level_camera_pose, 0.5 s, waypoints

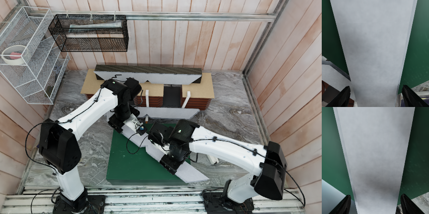R 64 747 250, -1 100 1, 63 0 78, 73. L -142 749 411, 0 100 -1, -62 -1 -78, 72. Camera 898, 1 83 56, 100 -1 0
R516687312499600501563500578073 L465687353500600499438499422072

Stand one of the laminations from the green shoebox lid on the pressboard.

R516687312499600501562500579073 L465687353500600500437500422073
